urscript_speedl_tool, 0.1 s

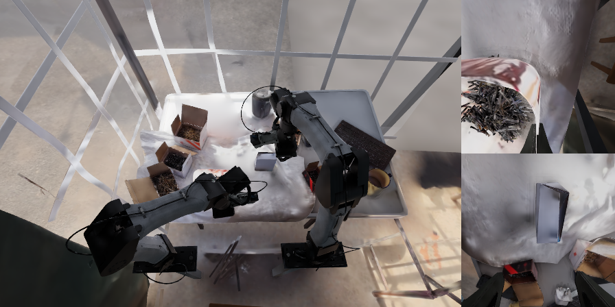R 174 755 444, 1 100 -1, -2 1 100, 74. L -26 821 268, 10 98 20, 13 19 -97, 3. Camera 906, -1 87 50, 100 1 0

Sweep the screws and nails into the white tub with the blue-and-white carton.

speedl(in_tool([0.000, 0.000, 0.000, 0.00, 0.00, 0.00]), a=5) # right
rq_move(47) # right
speedl(in_tool([-0.004, 0.000, 0.020, 0.00, 0.00, 0.00]), a=5) # left
rq_move(255) # left
